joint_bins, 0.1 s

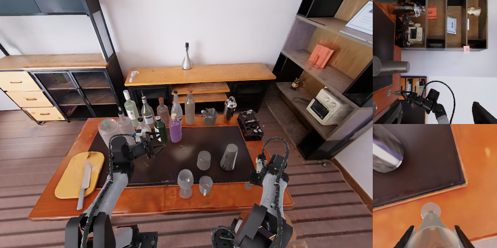R joints -39 70 48 -46 -11 -21, 227 -370 113, 40 -8 -91, -25 -97 -3, 45. L joints 2 73 46 25 62 -90, 344 91 314, 49 -87 -1, 3 0 100, 80. Camera -102 -6 872, 70 -3 -72, -4 -100 0

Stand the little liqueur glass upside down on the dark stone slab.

131 130 133 122 122 132 0 128 128 128 128 128 128 219
